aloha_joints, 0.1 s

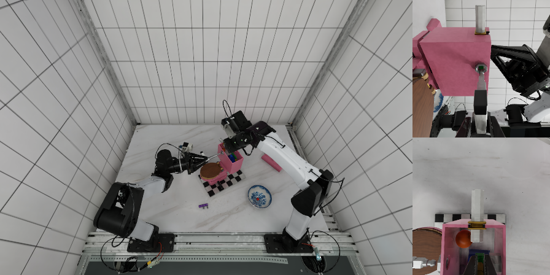R joints 37 104 110 -66 4 7, 363 -49 250, 44 24 -87, 48 -88 -1, 9. L joints -16 85 33 53 60 -90, 299 67 225, 23 -97 0, 1 0 100, 18. Camera -119 57 882, 64 1 -76, 0 -100 0
[-0.277, 1.487, 0.573, 0.921, 1.053, -1.577, 0.19, 0.638, 1.818, 1.918, -1.148, 0.073, 0.125, 0.09]

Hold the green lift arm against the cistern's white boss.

[-0.277, 1.487, 0.573, 0.921, 1.053, -1.577, 0.00, 0.630, 1.813, 1.915, -1.144, 0.074, 0.126, 0.00]
